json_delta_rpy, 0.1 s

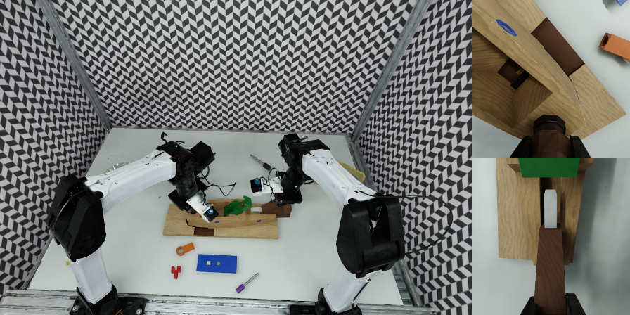R 305 -180 121, -1 20 -98, 100 8 0, 22. L 282 98 108, 0 -2 -100, -75 66 -2, 30. Camera -110 -51 817, 65 2 -76, 4 -100 1

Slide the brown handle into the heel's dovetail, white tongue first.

{"right": {"position": {"x": 0.4, "y": 3.7, "z": 0.1}, "grip": 0.00}, "left": {"grip": 0.00}}
